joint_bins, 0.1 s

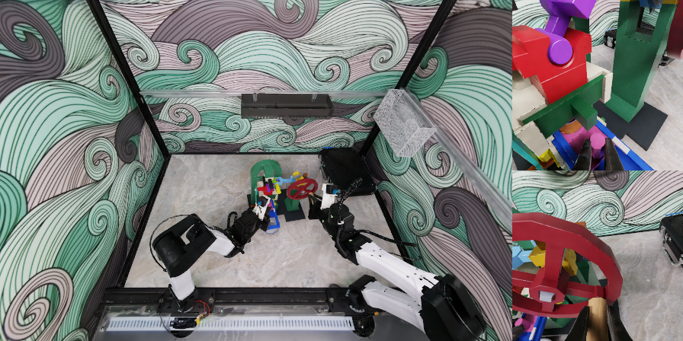R joints 28 62 24 21 13 19, 328 -169 185, 93 24 -26, 18 -95 -25, 16. L joints -47 101 31 54 -12 -4, 326 4 103, 79 -55 -27, -57 -82 0, 13. Camera -126 57 887, 64 0 -76, 0 -100 0

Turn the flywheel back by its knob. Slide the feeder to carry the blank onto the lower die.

131 131 126 132 131 129 34 128 128 128 128 128 128 28
